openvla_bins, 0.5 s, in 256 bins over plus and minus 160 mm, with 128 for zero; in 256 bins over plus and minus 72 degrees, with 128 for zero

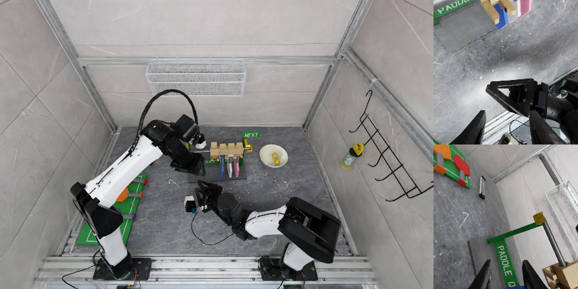R -70 167 809, -66 -47 58, 28 -88 -40, 35. L -71 100 741, 37 56 74, 86 10 -50, 49. Camera 890, 0 -64 -77

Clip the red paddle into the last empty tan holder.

96 140 110 161 125 90 109 63 145 187 116 75 97 136
